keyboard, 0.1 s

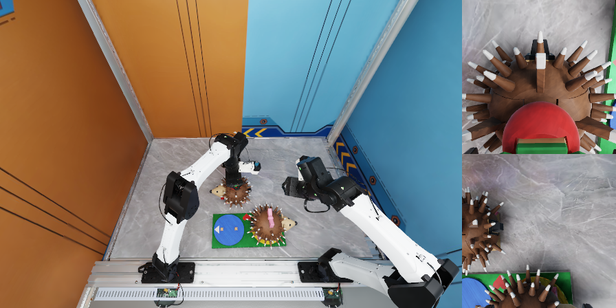R 227 645 376, -21 82 54, 96 27 -3, 56. L 19 736 468, 18 98 -2, 4 -2 -100, 89. Camera 884, 0 76 65, 100 1 0

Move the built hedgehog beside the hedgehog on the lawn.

L> a2 r7 x1
